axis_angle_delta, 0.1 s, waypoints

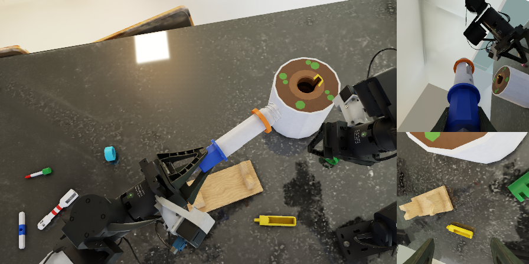R 182 -247 164, 23 39 -89, -24 -86 -45, 65. L 179 1 321, 31 -94 14, -32 -24 -92, 30. Camera 5 8 844, 39 -2 -92, -24 -97 -8

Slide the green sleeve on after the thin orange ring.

right position: 2.5 -6.8 -4.2; rotation: 0.04 0.66 -0.75 30.7; gripper: 6.6
left position: 1.6 -1.6 -6.7; rotation: 0.34 -0.35 0.88 21.0; gripper: 0.0
